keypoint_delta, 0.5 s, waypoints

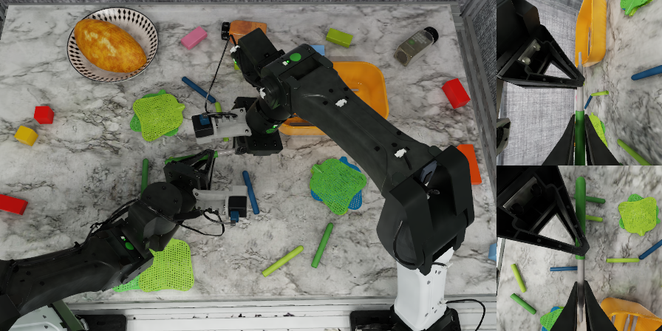R -5 714 310, -40 91 -11, -22 3 98, 8. L -60 717 291, 44 30 84, 3 94 -35, 13. Camera 850, 2 93 36, 100 -2 0

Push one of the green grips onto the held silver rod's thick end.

R466496487489493497491493480 L506497497514494494515503491
